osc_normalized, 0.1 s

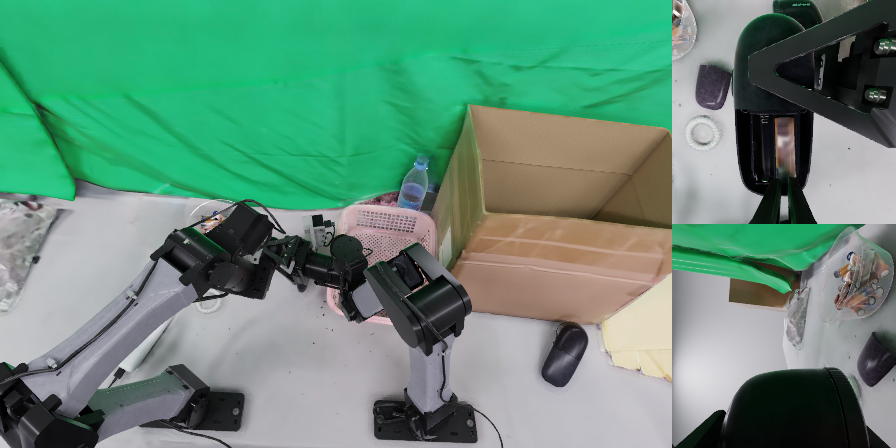R 293 101 137, 26 97 -4, 12 -7 -99, 77. L 209 114 179, 32 -11 -94, -21 -98 4, 7. Camera -109 -40 877, 55 0 -84, 4 -100 2

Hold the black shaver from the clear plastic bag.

[-0.003, 0.004, 0.005, 0.000, 0.000, 0.000, 0.22, 0.008, 0.000, -0.019, 0.000, 0.000, 0.000, 0.85]
